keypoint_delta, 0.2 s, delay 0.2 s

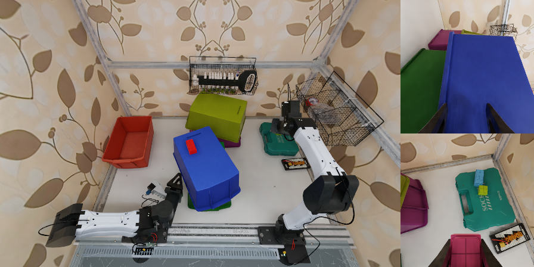R 388 635 572, 19 75 63, 97 -3 -26, 31. L -101 707 337, 21 5 98, 8 -100 3, 46. Camera 888, -1 76 65, 100 1 0

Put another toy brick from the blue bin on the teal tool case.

R575617572545489499485492510 L500500500500495500500504500
